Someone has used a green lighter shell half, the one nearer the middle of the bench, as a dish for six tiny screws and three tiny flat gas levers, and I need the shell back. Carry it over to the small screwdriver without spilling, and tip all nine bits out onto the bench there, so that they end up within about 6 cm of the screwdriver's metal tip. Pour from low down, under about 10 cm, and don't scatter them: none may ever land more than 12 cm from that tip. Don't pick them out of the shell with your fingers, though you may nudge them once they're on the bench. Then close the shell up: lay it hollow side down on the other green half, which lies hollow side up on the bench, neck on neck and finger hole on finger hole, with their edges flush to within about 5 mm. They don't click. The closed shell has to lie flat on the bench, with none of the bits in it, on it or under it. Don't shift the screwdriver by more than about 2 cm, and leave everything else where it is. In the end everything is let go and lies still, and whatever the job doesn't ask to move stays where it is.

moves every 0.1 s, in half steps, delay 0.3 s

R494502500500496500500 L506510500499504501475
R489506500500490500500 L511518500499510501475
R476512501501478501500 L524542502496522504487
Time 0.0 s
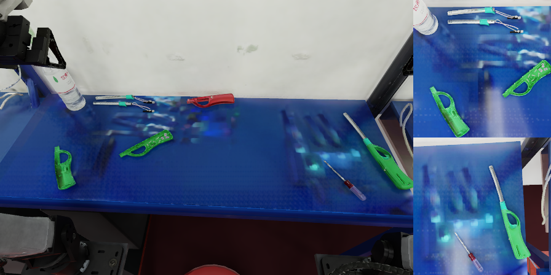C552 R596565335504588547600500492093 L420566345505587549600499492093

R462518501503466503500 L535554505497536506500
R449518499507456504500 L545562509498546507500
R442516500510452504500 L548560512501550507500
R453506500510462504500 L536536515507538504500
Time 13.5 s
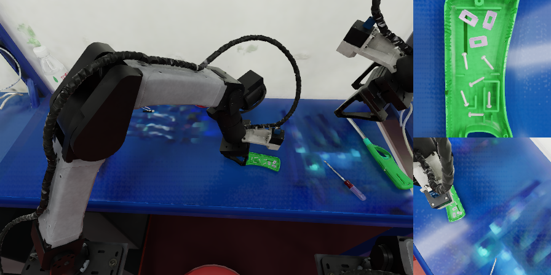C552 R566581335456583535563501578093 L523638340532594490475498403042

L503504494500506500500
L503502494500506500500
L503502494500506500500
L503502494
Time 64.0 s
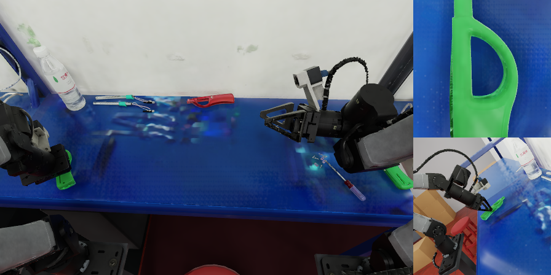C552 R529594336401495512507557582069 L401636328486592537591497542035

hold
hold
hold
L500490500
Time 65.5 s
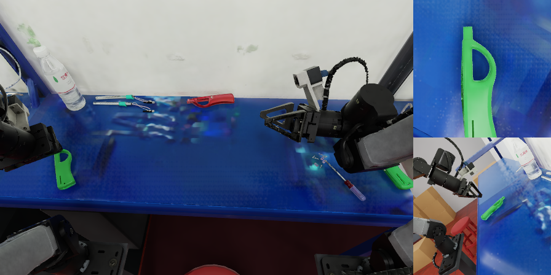C552 R529594336401495512507557582069 L402614327483590541591498541066

L499486490497494503500
L497486494
L497484497
L496484499
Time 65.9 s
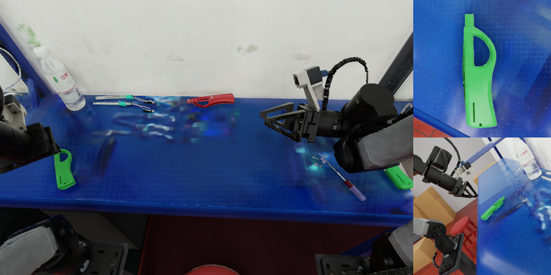C552 R529594336401495512507557582069 L404612324484591538591499542066

L496484499
L496484499
L496484499
L496484499
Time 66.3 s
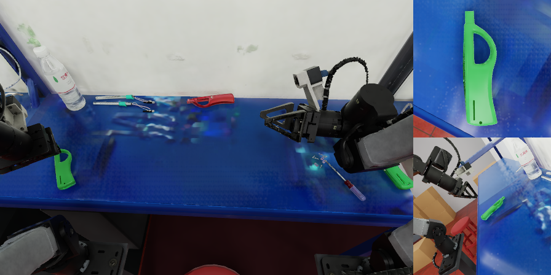C552 R529594336401495512507557582069 L404612323484591537591499542066

L496484499
L496484499
L496486499
L497492497
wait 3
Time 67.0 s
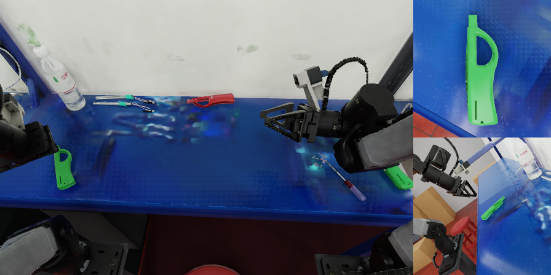C552 R529594336401495512507557582069 L404610323482591538590500543066

hold
hold
hold
hold
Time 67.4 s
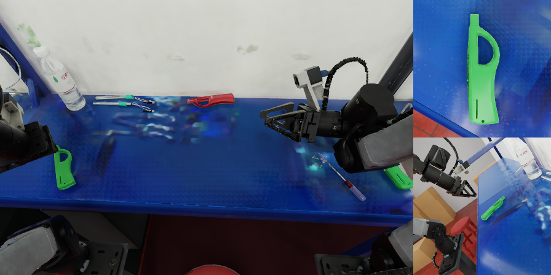C552 R529594336401495512507557582069 L403610323482591537590500544066

hold
hold
hold
hold
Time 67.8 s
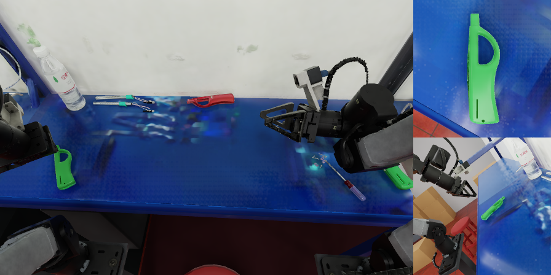C552 R529594336401495512507557582069 L403610323481591537590500544066

hold
hold
hold
hold
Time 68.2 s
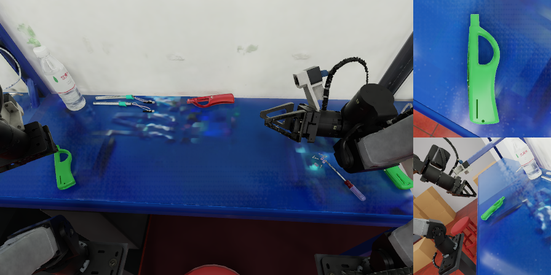C552 R529594336401495512507557582069 L403610323481591537590500544066

done
